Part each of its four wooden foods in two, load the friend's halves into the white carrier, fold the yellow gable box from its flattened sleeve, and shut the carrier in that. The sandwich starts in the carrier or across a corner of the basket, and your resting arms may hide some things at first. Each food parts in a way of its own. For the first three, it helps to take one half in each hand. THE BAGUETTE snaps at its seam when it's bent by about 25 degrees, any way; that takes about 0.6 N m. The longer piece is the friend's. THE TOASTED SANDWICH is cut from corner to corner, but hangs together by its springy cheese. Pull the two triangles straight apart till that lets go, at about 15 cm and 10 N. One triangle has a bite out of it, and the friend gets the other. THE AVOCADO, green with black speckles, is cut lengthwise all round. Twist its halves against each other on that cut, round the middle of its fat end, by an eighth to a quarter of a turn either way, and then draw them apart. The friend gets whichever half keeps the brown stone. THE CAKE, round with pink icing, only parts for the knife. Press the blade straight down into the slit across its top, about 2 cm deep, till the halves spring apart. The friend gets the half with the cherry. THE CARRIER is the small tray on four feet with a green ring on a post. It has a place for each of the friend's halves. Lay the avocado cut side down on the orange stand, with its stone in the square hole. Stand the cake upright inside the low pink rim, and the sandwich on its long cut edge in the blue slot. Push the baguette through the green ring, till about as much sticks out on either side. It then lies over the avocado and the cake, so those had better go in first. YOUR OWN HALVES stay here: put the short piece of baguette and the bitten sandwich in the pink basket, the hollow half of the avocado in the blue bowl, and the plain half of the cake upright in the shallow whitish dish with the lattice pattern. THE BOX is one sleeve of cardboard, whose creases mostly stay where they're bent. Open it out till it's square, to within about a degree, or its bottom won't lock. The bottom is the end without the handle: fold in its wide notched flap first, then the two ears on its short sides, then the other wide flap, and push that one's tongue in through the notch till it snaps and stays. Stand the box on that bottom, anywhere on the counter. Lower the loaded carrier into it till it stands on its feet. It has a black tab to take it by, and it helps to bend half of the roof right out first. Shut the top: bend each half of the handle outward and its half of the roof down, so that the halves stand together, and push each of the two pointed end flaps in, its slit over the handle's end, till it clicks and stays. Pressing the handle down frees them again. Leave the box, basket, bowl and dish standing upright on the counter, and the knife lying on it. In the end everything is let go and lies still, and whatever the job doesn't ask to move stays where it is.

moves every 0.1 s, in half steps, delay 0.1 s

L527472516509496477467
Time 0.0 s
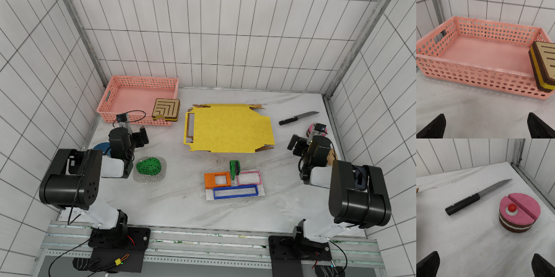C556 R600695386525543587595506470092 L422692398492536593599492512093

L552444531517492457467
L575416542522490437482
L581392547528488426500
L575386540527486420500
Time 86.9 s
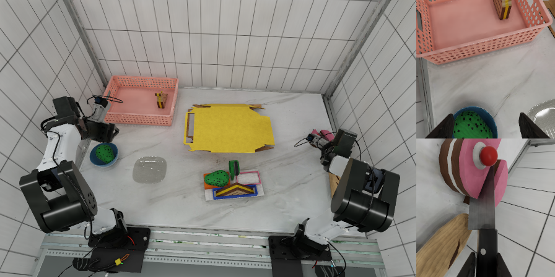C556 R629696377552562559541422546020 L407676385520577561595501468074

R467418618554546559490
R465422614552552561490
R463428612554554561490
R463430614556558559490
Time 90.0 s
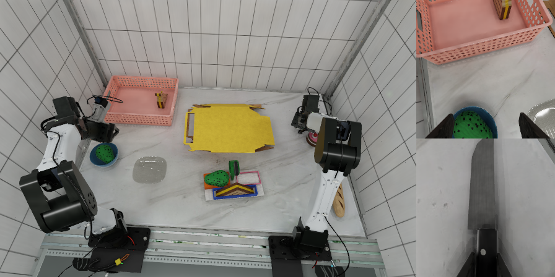C556 R612713420532578553588496453020 L407676385520577561595501468074

R485486525512498503490
R487486523510498503490
R487486523510498503490
R487486523510498503490
R487486523510498503490
R487486523510498503490
R487486523510498503490
R489486521510498503526
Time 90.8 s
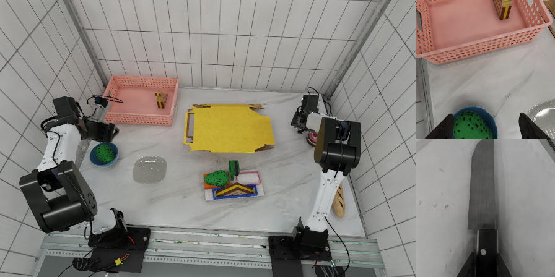C556 R611713420532578554588497452020 L407676385520577561595501468074

R489486521510498503526
R489486521510498503522
R493484518508498502500
R497484516508498502500
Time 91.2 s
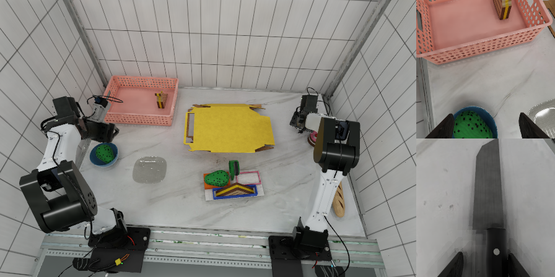C556 R610713421531578555588498452044 L407676385520577561595501468074

R497484516508498500500
R497458516508498500500
R497434514508500500500
R508402508506514502500
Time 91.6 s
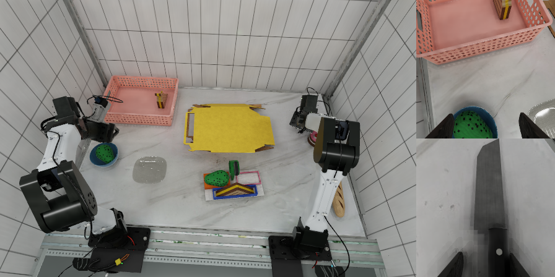C556 R610713421531578554588498452044 L407676385520577561595501468074

R520370501506528502500
R540356492508550498500
R559348482512566493500
R570360458513578491500
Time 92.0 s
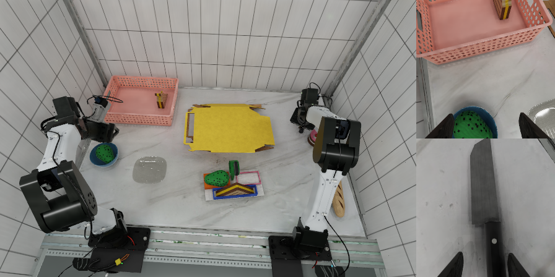C556 R610708419534583545582498443044 L407676385520577561595501468074

R574374437515586489500
R577392415517588489540
R578398405519590487540
R573408411525582484527
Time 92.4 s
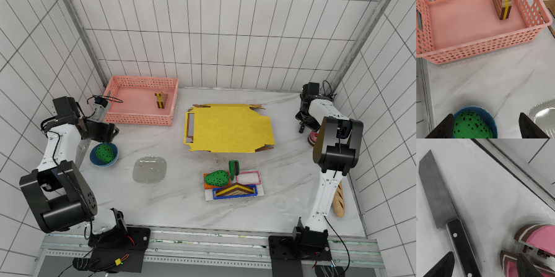C556 R616702410548584527557494418073 L407676385520577561595501468074

R573424415527576482507
R557446442525554482500
R542460469521534483500
R532450494521520485500
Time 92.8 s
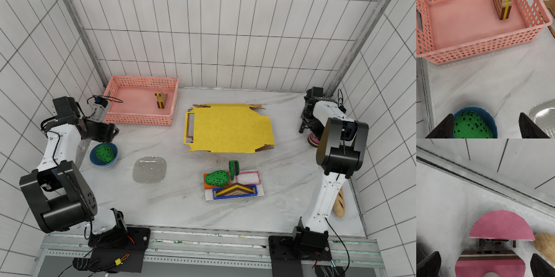C556 R623703397556582511529493405090 L407676385520577561595501468074

R529440508523512485500
R529434514523510485500
R527434512521508485500
R527432512519508485500
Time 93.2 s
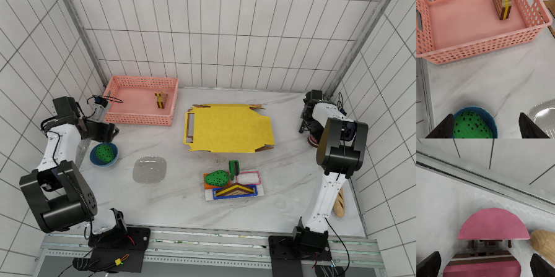C556 R623704396557581510526494404090 L407676385520577561595501468074

R527434512519506485500
R527434512519506487500
R527434512519506487500
R527434512519506487500
R525434513519506487500
R525434513519506487500
R527434512519506487500
R527434512519506487500
R527434512519506487500
R527434512519506487500
R527434512519506487500
R523436511517506487500
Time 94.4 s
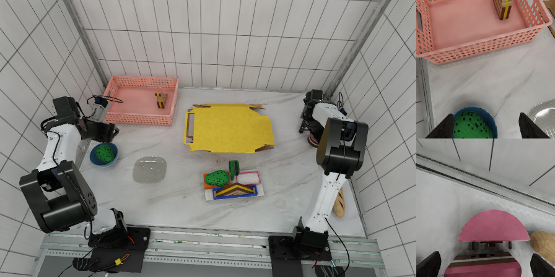C556 R624703396558581511525495403090 L407676385520577561595501468074

R519444509515504489500
R510464507510502493500
R504484504
R502492502
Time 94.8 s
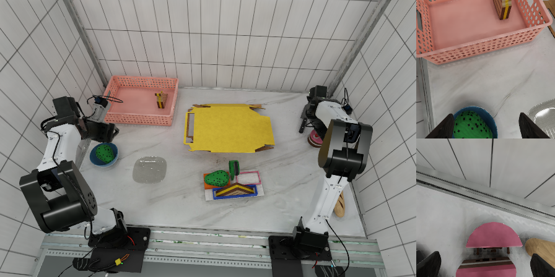C556 R626697397562577514523500403090 L407676385520577561595501468074

R504492502
R504492502
R504492502
R502492502
R508500498500498508500
R514508495497496518500
R515514491496492526500
R511518491492488533500
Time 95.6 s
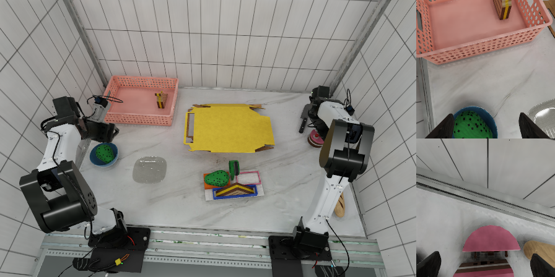C556 R628697396560579514522500402090 L407676385520577561595501468074

R498514500494486526500
R489510509495488520500
R483520511497488514500
R483530509497490510500
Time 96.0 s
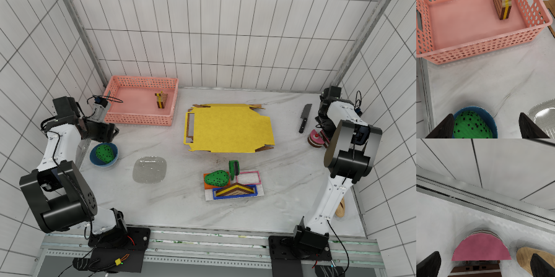C556 R631698395552584513523501403090 L407676385520577561595501468074

R485538509496492508500
R487548509496494506500
R486554507496494506500
R486558505494494506500
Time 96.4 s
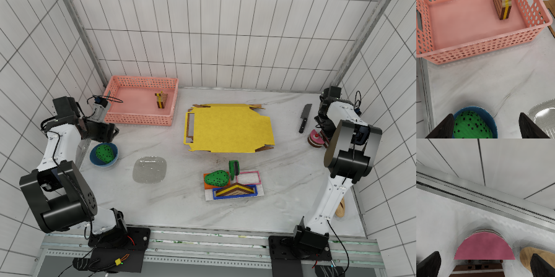C556 R631699395551585515524502403090 L407676385520577561595501468074

R486558505494494506500
R486556505494494506500
R488556505494494506500
R488556505492494506500
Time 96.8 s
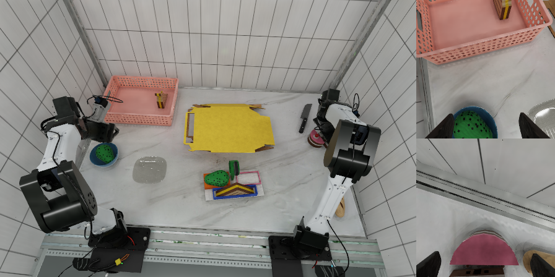C556 R631702395551584515524503403090 L407676385520577561595501468074

R488552505492494506500
R486548503492494508500
R486542501492494506500
R486540501492494506500
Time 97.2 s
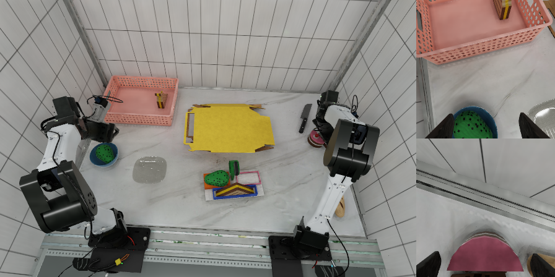C556 R631704396551584515524503403090 L407676385520577561595501468074

R486540501492494506500
R486538499492494506500
R486538499492494506500
R486538499492494506500
R486538499492494506500
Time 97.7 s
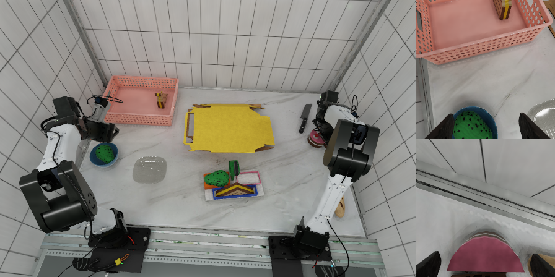C556 R631704396551584515524503403090 L407676385520577561595501468074

R486536501492494506500
R486536501492494506500
R486536501492494506500
R488536501492494506500
R488536501492494506500
R490532499494496506500
R490526501494496506500
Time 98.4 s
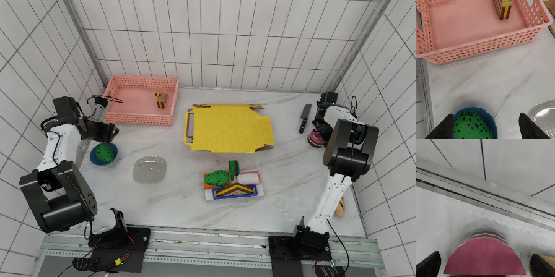C556 R631706396551585515525502403090 L407676385520577561595501468074

R490524501496496506500
R490524501496496506500
R490524501496496504500
R490524501494496504500
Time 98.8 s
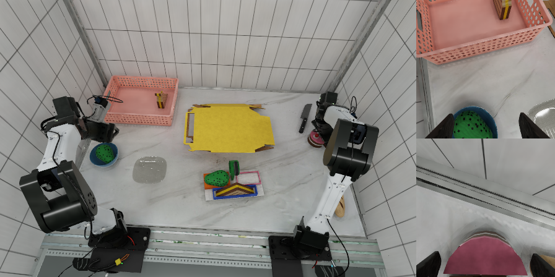C556 R631706396550585515525502403090 L407676385520577561595501468074

R490524499494496504500
R492522498494496504500
R492522498494496504500
R490522499494496504500
R490522499494496504500
R490522499494496504500
R492522498494496504500
R492522498494496504500
R492522498496498504500
R492518498496498504500
R494518498496498504500
R494518498496498504500
R494518498496498504500
R492518498
R492518498496498504500
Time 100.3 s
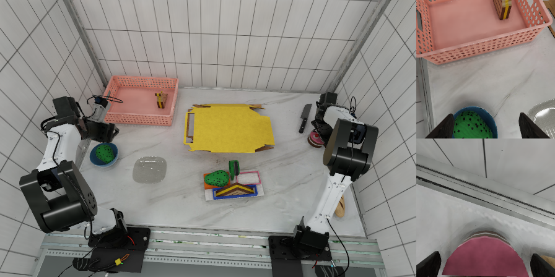C556 R630707396550585515525502403090 L407676385520577561595501468074

R494516498
R496512498
R496510500
R496508498
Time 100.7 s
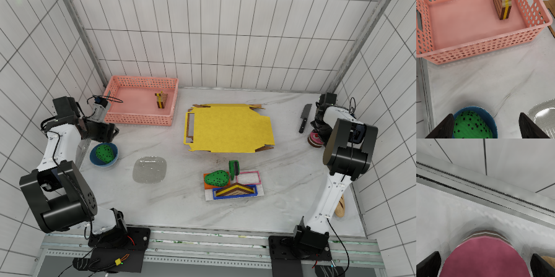C556 R630708396549586514526502403090 L407676385520577561595501468074

R496506498
R498506498
R498504498
R498504498
R498504498
R498504498
R498504498
R498504498
R498504498
R498504498
hold
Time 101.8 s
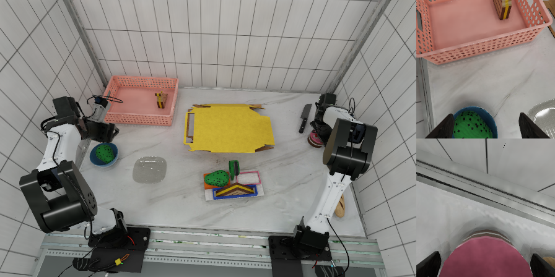C556 R630708396548586514526502403090 L407676385520577561595501468074

hold
hold
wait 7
R500496500
R500496500500500500460
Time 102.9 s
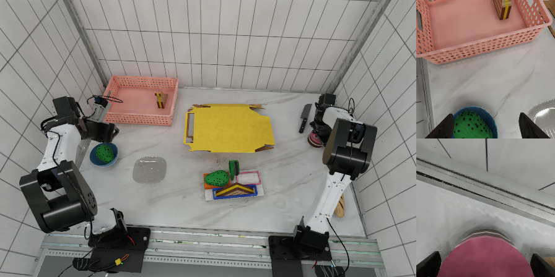C556 R630709396548587514526501403090 L407676385520577561595501468074

R500496500500500500460
R500496500500500500460
R502498502502500498460
R502496502502500498460
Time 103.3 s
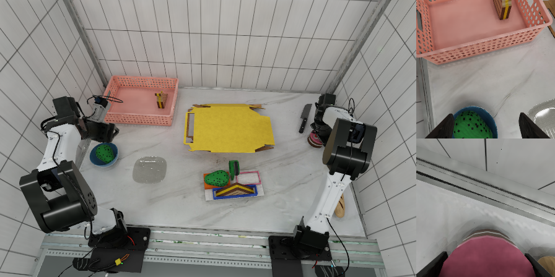C556 R630709395548587514526501403074 L407676385520577561595501468074

R504472502
R506448502
R495406510500494498490
R485370525502488498490
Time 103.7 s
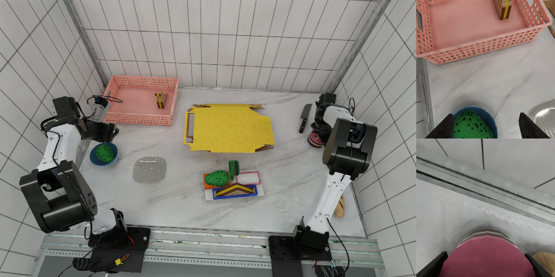C556 R629707395547587511526498403074 L407676385520577561595501468074

R452362539500476498490
R419368545496466498490
R388388535488458499490
R377402525484454499490
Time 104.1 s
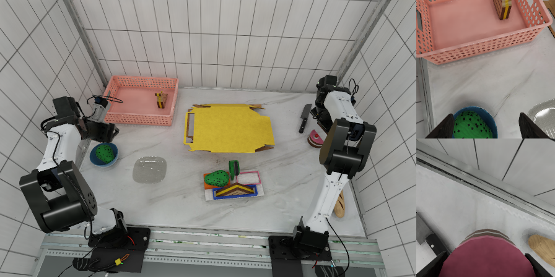C556 R622689402547587516537497407074 L407676385520577561595501468074

R378418511480454499490
R382432503478454499490
R381448495478452501490
R375456490478450501490
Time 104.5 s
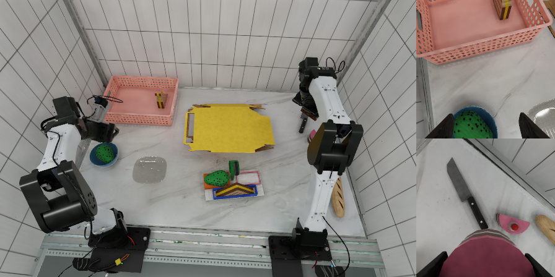C556 R601674407543588522559491420074 L407676385520577561595501468074

R369462486480448501490
R367464488484446503490
R365472484486444503490
R365478482486444505490
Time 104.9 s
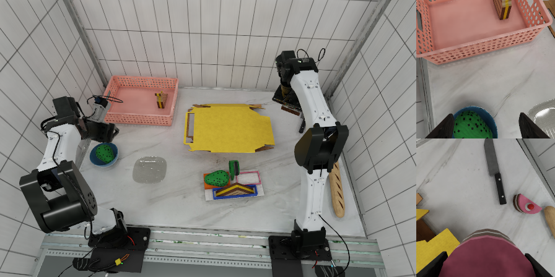C556 R579668406536590525579485440074 L407676385520577561595501468074

R365484480488444505490 L484500497500496500500
R363484480490442507490 L470500494500492500500
R362490476490442507490 L457500491500488500500
R362492474492442508490 L455500489500486500500
